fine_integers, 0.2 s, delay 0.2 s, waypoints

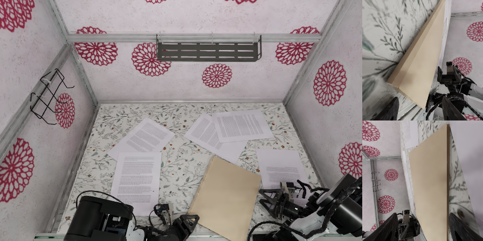R 161 -266 49, 58 74 -33, -22 -24 -94, 71. L 72 18 38, 55 -74 -39, 23 -31 92, 58. Camera -131 70 883, 64 -1 -77, -1 -100 0
16150,-26618,4879,-18170,6502,-4320,7057,7244,1814,3776,18931,6177,4181,5770

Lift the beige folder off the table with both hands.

16250,-26558,4625,-18275,6384,-4468,7012,7013,1450,3958,18966,6046,3995,5865
